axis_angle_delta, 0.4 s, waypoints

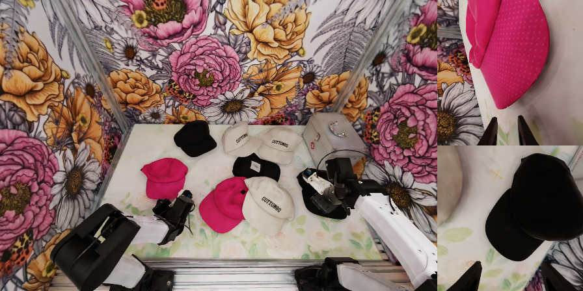R 246 -338 127, 34 -20 -92, 51 -78 36, 66. L 270 290 30, 69 49 -53, -33 -43 -84, 24. Camera -61 58 795, 64 -1 -76, -1 -100 0

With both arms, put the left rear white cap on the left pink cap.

right position: 7.8 5.9 11.1; rotation: 0.85 0.24 -0.47 30.4; gripper: 6.6
left position: 2.4 -4.5 11.5; rotation: -0.93 -0.05 0.37 24.4; gripper: 2.4
